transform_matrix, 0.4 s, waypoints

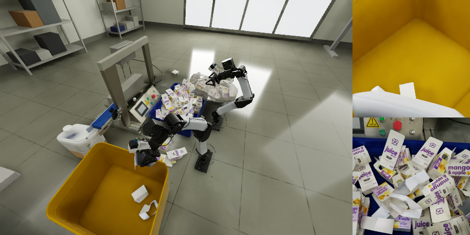R 143 -224 440, 85 -2 -53, 2 -100 7, 95. L 253 573 406, 44 61 -66, 80 -60 -2, 68. Camera -44 810 1017, 30 -65 -70, -91 -42 0
right matrix: 0.530 0.025 0.848 0.143 0.075 -0.997 -0.018 -0.224 0.845 0.073 -0.530 0.440; gripper: 0.095
left matrix: 0.407 0.802 0.437 0.253 0.523 -0.597 0.608 0.573 0.748 -0.019 -0.663 0.406; gripper: 0.068

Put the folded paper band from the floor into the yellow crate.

right matrix: 0.530 0.025 0.848 0.143 0.076 -0.997 -0.018 -0.224 0.845 0.074 -0.530 0.440
left matrix: 0.330 0.852 0.407 0.248 0.538 -0.524 0.660 0.622 0.775 0.001 -0.632 0.405; gripper: 0.065
